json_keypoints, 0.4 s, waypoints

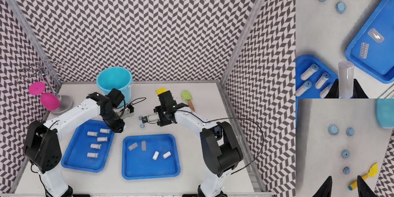R 391 -104 100, 43 33 -84, 82 24 52, 41. L 304 88 123, 3 -20 -98, -76 -64 11, 23. Camera -124 -63 881, 64 1 -77, 0 -100 -1
{"right": {"points": [338.7, -144.1, 200.5, 365.9, -111.8, 84.1, 415.9, -96.8, 116.0]}, "left": {"points": [300.1, 113.0, 240.3, 287.4, 74.8, 125.3, 319.7, 101.9, 120.5]}}

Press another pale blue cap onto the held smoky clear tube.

{"right": {"points": [417.8, -111.2, 180.4, 390.2, -96.5, 60.5, 451.7, -94.4, 62.4]}, "left": {"points": [278.2, 98.1, 247.7, 312.0, 76.0, 133.1, 345.5, 84.5, 147.5]}}
